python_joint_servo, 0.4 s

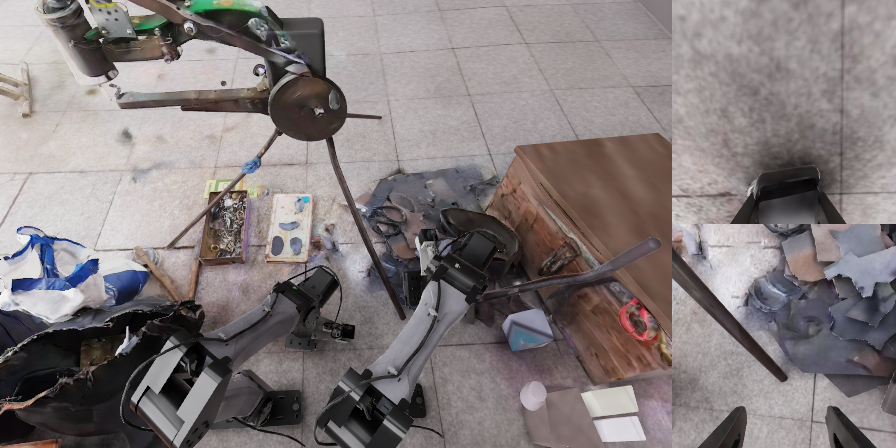R joints -42 64 59 -69 -19 -40, 202 -233 162, 41 9 -91, 4 -100 -8, 56. L joints -39 74 36 -49 -1 60, 155 24 19, 7 0 -100, -98 16 -6, 36. Camera -108 -50 901, 55 -1 -84, -5 -100 -2
right.servo_j([-0.728, 1.118, 1.029, -1.209, -0.340, -0.700])
right.gripper.move(0.056)
left.servo_j([-0.687, 1.289, 0.634, -0.849, -0.026, 1.055])
left.gripper.move(0.036)

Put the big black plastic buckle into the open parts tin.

right.gripper.move(0.055)
left.servo_j([-0.686, 1.233, 0.716, -1.012, -0.022, 1.060])
left.gripper.move(0.033)
